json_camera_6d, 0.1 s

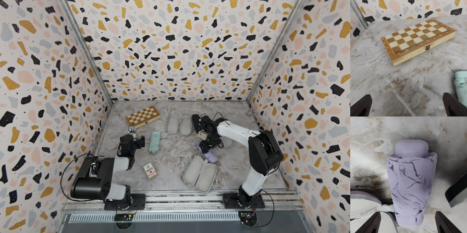R 201 199 887, -1 66 75, 82 -43 38, 71. L -258 127 918, -10 -40 91, 99 -1 11, 94. Camera 870, 1 -64 -77
{"right": {"position": [0.201, 0.199, 0.887], "rotation": [-0.574, -0.621, 0.535, 0.819, -0.427, 0.384], "gripper": 0.071}, "left": {"position": [-0.258, 0.127, 0.918], "rotation": [0.039, -0.915, -0.401, 0.994, -0.006, 0.111], "gripper": 0.094}}

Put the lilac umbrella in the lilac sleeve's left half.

{"right": {"position": [0.200, 0.212, 0.903], "rotation": [-0.565, -0.632, 0.530, 0.825, -0.422, 0.376], "gripper": 0.072}, "left": {"position": [-0.258, 0.127, 0.918], "rotation": [0.039, -0.915, -0.401, 0.994, -0.006, 0.111], "gripper": 0.094}}
